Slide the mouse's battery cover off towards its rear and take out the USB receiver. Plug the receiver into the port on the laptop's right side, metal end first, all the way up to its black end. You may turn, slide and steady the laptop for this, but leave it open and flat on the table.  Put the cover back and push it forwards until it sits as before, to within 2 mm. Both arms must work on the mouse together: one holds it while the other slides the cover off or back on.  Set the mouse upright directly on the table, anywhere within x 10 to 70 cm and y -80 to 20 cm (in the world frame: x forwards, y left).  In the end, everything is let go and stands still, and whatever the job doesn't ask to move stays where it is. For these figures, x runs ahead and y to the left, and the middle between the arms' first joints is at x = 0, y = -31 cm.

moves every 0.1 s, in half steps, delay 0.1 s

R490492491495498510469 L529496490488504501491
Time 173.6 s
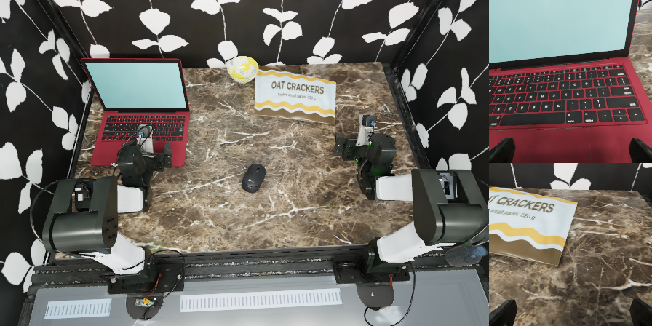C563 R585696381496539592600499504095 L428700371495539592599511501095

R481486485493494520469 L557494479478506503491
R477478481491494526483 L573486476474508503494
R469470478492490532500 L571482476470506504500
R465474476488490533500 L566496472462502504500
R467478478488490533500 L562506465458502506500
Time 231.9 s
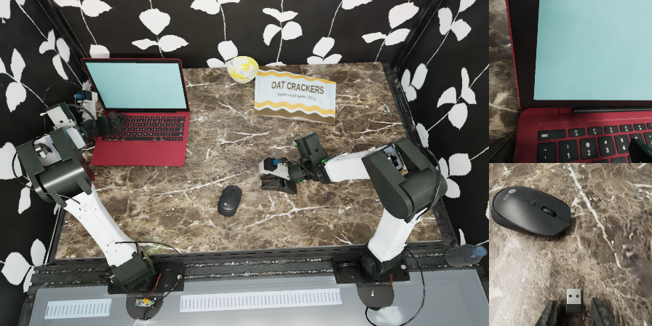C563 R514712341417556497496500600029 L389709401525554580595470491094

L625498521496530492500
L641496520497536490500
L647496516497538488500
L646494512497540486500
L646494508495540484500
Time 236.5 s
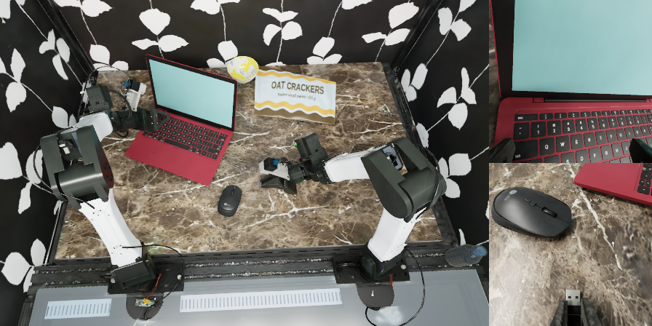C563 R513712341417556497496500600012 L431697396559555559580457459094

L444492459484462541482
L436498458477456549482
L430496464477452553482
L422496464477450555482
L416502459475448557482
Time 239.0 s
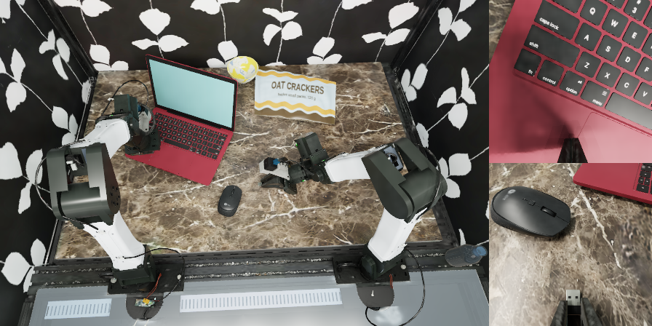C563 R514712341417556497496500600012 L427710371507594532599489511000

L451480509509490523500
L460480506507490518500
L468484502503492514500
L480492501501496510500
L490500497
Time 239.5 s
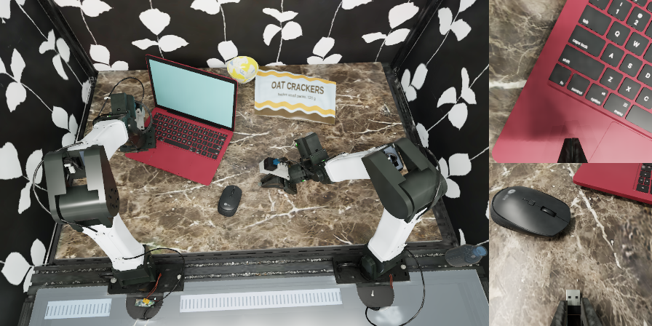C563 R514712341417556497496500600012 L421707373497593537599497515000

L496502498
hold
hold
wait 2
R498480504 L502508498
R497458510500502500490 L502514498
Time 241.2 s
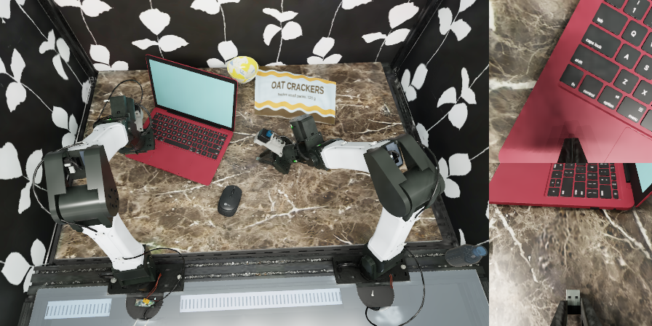C563 R512707362426564522531502595012 L420709372494592538599499516000

R467458560511516513490 L504520496
R467460560511514513490 L502512498
R469462554511512513490 L502512498
R469462548511508513490 L502512498
R469460546513506513490 L502512498
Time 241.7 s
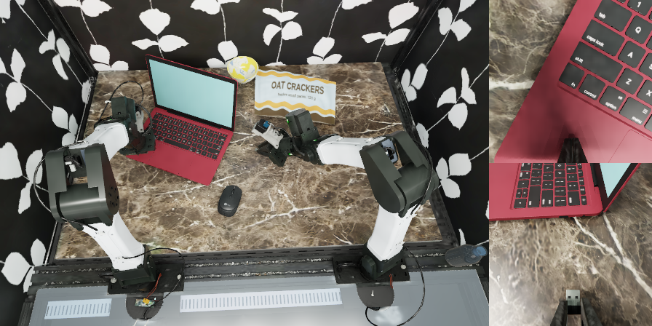C563 R511706370431565531542502591012 L420710372495593537599499516000

R467460544513506513490 L502512498
R468460542513504513490 L502512498
R468460540513504513490 L502512498
R470462536513502513490 L502512498
R470462530513500515490 L502512498
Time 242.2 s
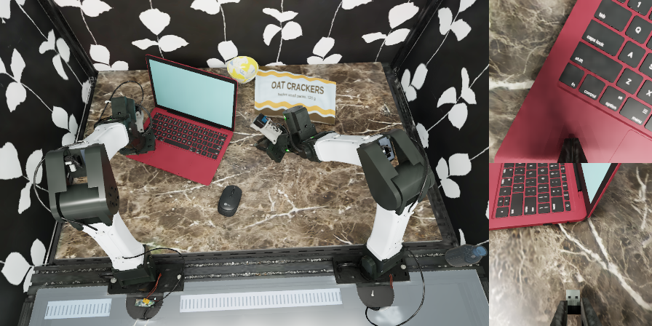C563 R510706373433566535547501588012 L420710372495593537599499516000

R470462526513498515490 L502512498
R471462524513496515490 L502512498
R471462522513496515490 L502512498
R471462522513496515490 L502512498
R473464521511496513490 L502512498
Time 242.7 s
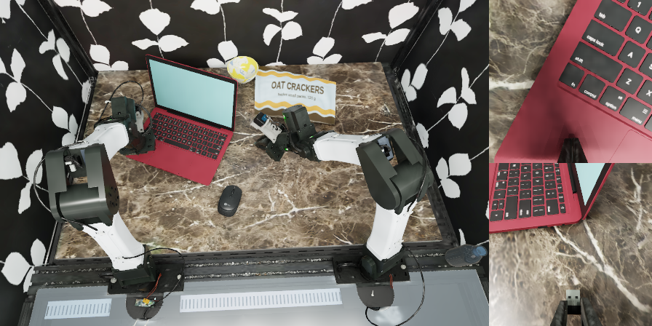C563 R510705375433565536548501587012 L420710372495593537599499516000

R479470513509496511490 L502512498
R486482505506496508490 L502512498
R494494500 L502512498
L502512498
R500504496 L502512498
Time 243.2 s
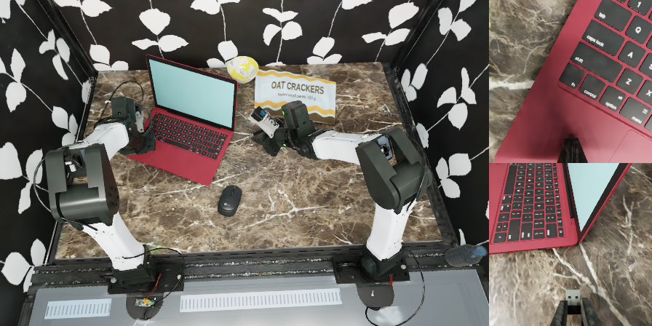C563 R507701377429559539547499588012 L420710372495593537599499516000

R502506496 L502512498
R502506498 L502512498
R502506498 L502512498
R502504498 L502512498
R502504498 L502512498
R502502498 L502512498
L502512498
L502512498
L502512498
L502512498
R502502498 L502512498
L502512498
L502512498
L502512498
R480516495 L502512498
R460526492500498498490 L502512498
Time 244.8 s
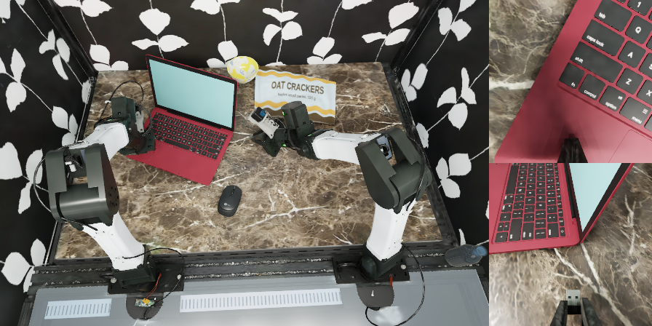C563 R506701377429559538547499588012 L420710372495593537599499516000

R456528494 L502512498
R456522502 L502512498
R463504516508504500490 L502512498
R463492524510506503490 L502512498
R469490522510504505490 L502512498
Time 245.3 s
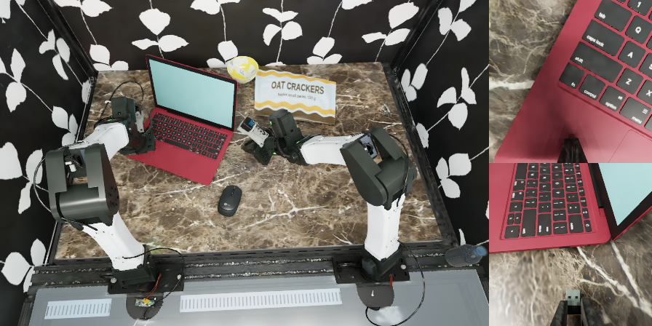C563 R499709372430563533544502590012 L420710372495593537599499516000

R473492521510504505490 L502512498
R477494519508504502490 L502512498
R477494519508504502490 L502512498
R475492519508504504490 L502512498
R475492519508504504490 L502512498
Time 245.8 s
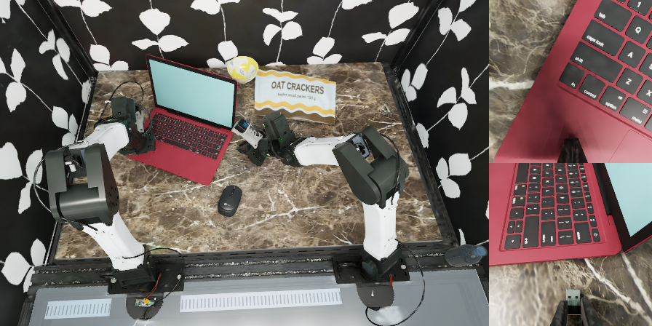C563 R495710372430562534544501590012 L420710372495593537599499516000

R479492519508504502490 L502512498
R483488519508504502490 L502512498
R489484519508504504490 L502512498
R493484520508504504490 L502512498
R493486520508502504490 L502512498
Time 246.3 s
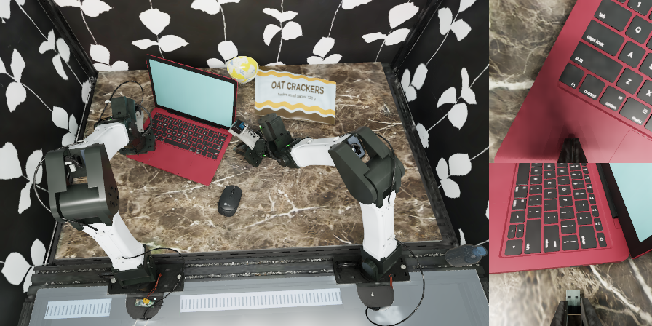C563 R493711372430562534545501589012 L420710372495593537599499516000

R493486520508502502490 L502512498
R493488518506502502490 L502512498
R497492512 L502512498
R500496506 L502512498
L502512498
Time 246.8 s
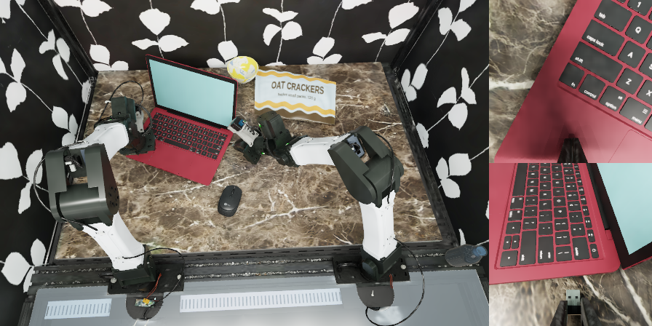C563 R492709374429560537546499589012 L420710372495593537599499516000

L502512498
L502512498
R496504502 L502512498
R490506501502500500490 L502512498
R490506503 L502512498
R486504501 L502512498
R482500501 L502512498
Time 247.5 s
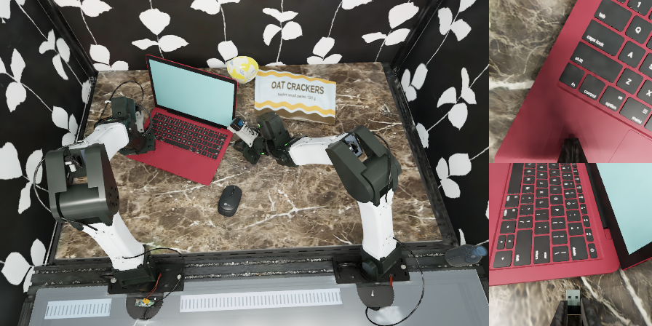C563 R492711375430560538546498589012 L420710372495593537599499516000

R482498499502498504490 L502512498
R486498497 L502512498
R492498496 L502512498
R494498496 L502512498
R494498494 L502512498
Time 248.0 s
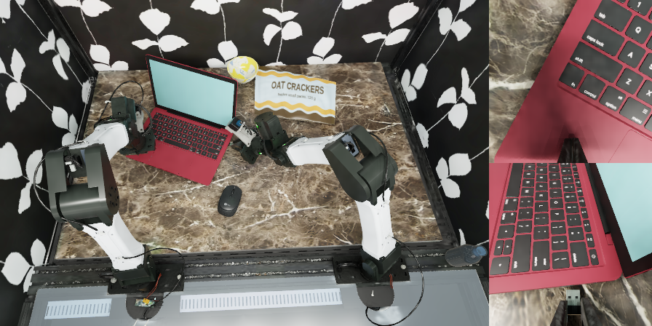C563 R490711376429559538546498589012 L420710372495593537599499516000

R494498494 L502512498
R494500494 L502512498
R496500494 L502512498
R498500496 L502512498
L502512498
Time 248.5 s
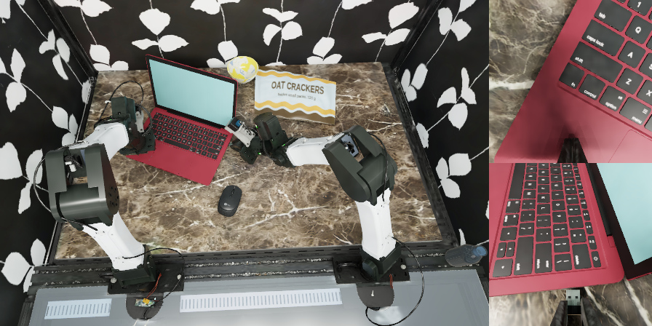C563 R490710375429559538546498589012 L420710372495593537599499516000

L502512498
R498500498 L502512498
R496500500 L502512498
L502512498
L502512498
L502512498
L502512498
L502512498
L502512498
L502512498
L502512498
L502512498
L502512498
R498500496 L502512498
R498498492 L502512498
R499498490 L502512498
R499498488 L502512498
R499498486 L502512498
R499498486 L502512498
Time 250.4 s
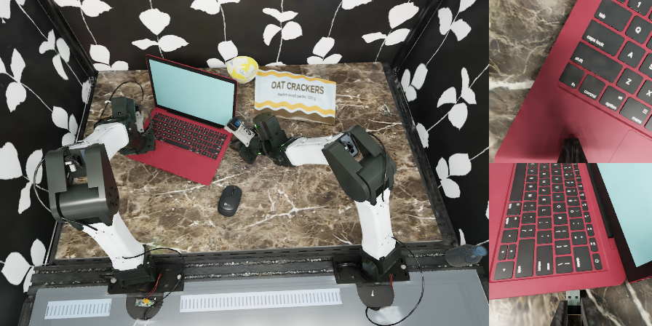C563 R489710375429559538546499589012 L420710372495593537599499516000

R497498486 L502512498
R495498488 L502512498
R495498490504494504490 L502512498
R492500492506490508490 L502512498
R492500494509484513490 L502512498
R490500497511480519490 L502512498
R488500499511480519490 L502512498
R484500501511482517490 L502512498
R484500501511486513490 L502512498
R484500501514490509490 L502512498
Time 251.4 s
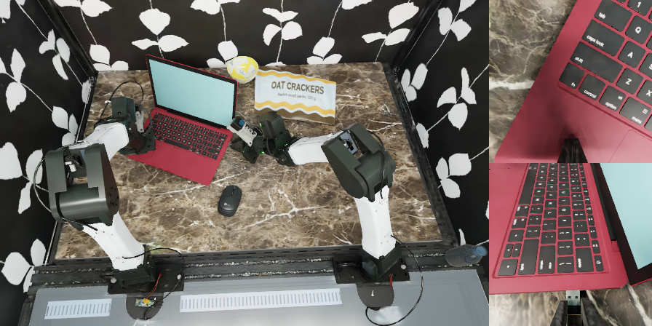C563 R489710376422553532540502592012 L420710372495593537599499516000

R486498499512494505490 L502512496
R486498497512494505490 L502512496
R486498497512496503490 L502512496
R486500497512496503490 L502512496
R486498497512496503490 L502512496
R486498497512496503490 L502512496
R494498496510498501490 L502512496
R504498494508500498490 L502512496
R512496493508504494490 L502512496
R522494493506506492490 L502512496
R522494493505506490490 L502512496
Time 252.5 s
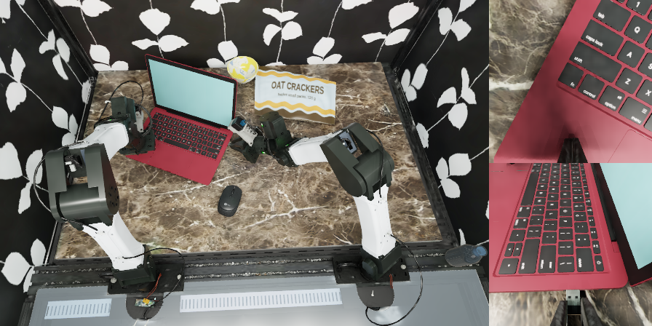C563 R489711376421552532539502592012 L420710372495593537599499516000

R526484497505508490490 L502512496
R528482500503510488490 L502512496
R532480500503510486490 L502510496
R528480500503508490490 L502512496
R522482499503508490490 L502512496
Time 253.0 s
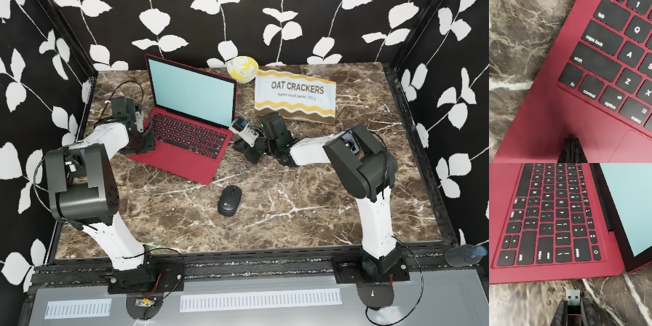C563 R491711375424556534542501591012 L420710372495593537599499516000

R518484499503508490490 L502512496
R510488499503508490490 L502512496
R502484498504506494490 L502512496
R498484498506504494490 L502512496
R502484500504504496490 L502512496
